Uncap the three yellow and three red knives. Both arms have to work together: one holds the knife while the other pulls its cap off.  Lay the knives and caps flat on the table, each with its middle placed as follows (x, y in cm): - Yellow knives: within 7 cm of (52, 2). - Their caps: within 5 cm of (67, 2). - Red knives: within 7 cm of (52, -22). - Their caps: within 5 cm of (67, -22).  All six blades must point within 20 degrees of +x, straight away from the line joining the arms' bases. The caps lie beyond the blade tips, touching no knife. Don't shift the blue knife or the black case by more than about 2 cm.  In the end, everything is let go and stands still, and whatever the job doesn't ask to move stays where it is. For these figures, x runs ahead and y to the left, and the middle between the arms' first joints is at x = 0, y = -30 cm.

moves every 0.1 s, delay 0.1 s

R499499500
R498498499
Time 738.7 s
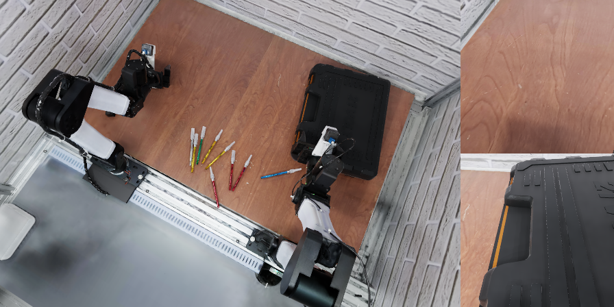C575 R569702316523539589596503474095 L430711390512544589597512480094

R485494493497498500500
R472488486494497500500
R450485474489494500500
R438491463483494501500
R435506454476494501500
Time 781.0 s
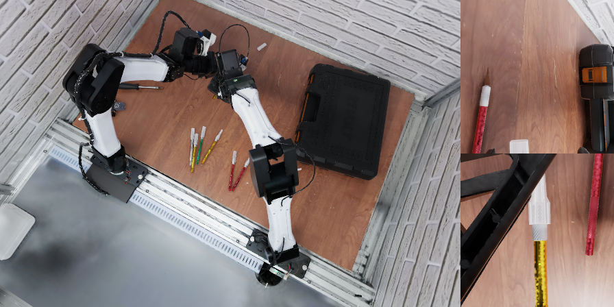C575 R488707362471584545580548463006 L496706382582552524556420480050

R498499503 L498506497
R498499503 L498505498
R499499503 L499503499
R499499503 L499502499
R499499503
R499500502 L499502499
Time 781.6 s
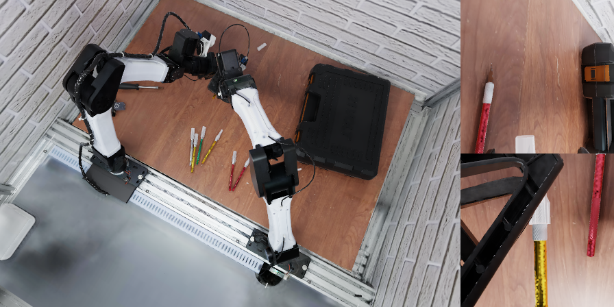C575 R488707362471584546580548464006 L496707381582552523557420480050

R500499502
R499499502
R499500502 L501502500
R499500502 L502504500
R500500502 L502504500500500500460
R500500502 L502502500500500500460
R499500502 L501500501500500500468
R499500501 L501498500500500499488
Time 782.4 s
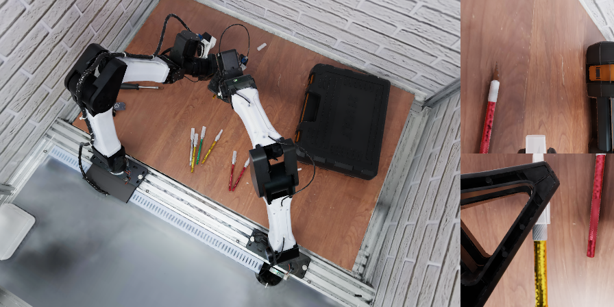C575 R488707362471584546580548464006 L496709381581553523558420481012

R499499502 L501498500500500499489
L501498500500500499489
R499500502 L501498500
R499499502 L501498500
R499500501 L503499504
R499500501 L504499508
R499500501 L509500522
R499499502 L513501535
R498497501 L516500546
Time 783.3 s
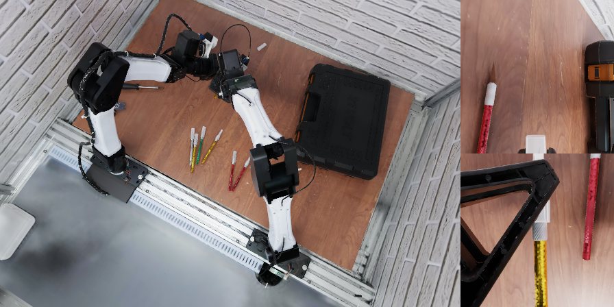C575 R489708363472584546580548463006 L499710383582552522556420481012

R494497499 L513502549
R495497500 L511502548
R495497500 L510503546
R495497500 L506504536499501502490
R495497500 L501504527499501503490
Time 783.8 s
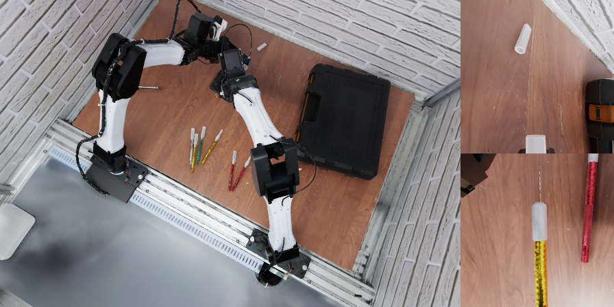C575 R489708363471584546579548463006 L507711402582551525556420480012

R495497500 L489503523503501508490
R496498500 L480502526507501512490
R497497500 L468502538514500519490
R499497501 L458504547518499525490
R500498501 L452507552520499529490
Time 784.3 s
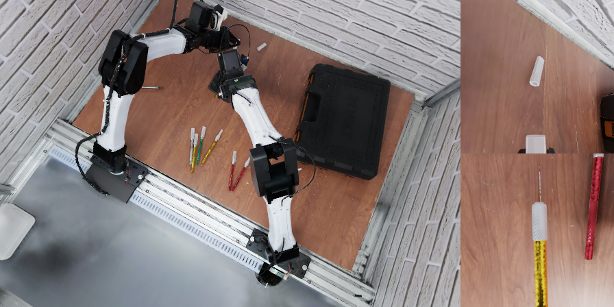C575 R488708362471584546580548463006 L504710412577557529563427473012

R500498501 L449510551521498532490
R500498501 L448512550521498533490
R500498501 L448513549521499534490
R500498501 L448512550521499534490
R500498501 L447510551521498534490
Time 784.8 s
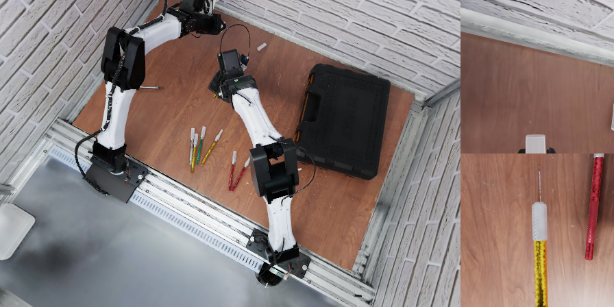C575 R488708363471584546580548463006 L490712432556567549583461459012

R500498501 L453514545518498529490
R500498501 L460517539515498525490
R500498501 L473524528509499517490
R500498501 L483525521506499511490
R500498501 L490522517505500506490
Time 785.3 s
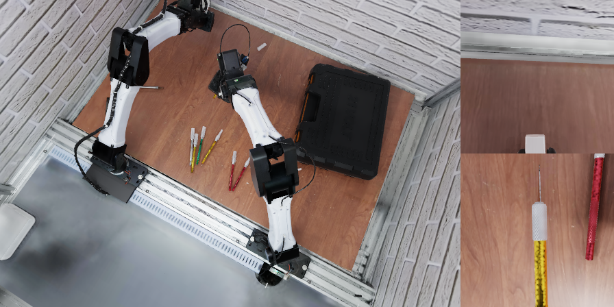C575 R488708363471584546580548464006 L478720445535570561589494456012

R500498501 L493517516505499503490
R500498501 L495509516505499502490
R500498501 L495504515504499501490
R500498501 L493504511
R500498501 L492505507
